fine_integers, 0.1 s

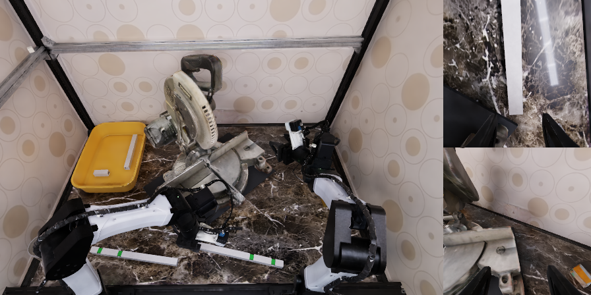R 455 -273 218, 83 49 -26, 50 -86 -1, 61. L 158 16 63, -7 -17 -98, -97 26 3, 51. Camera -129 -65 882, 64 0 -77, -1 -100 -1
45532,-27346,21829,-21894,-5801,-16670,6113,15788,1614,6291,18158,-23578,1325,5083

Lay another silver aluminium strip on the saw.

45531,-27344,21826,-21887,-5806,-16652,6207,16349,1678,3711,18580,-23738,1471,4976
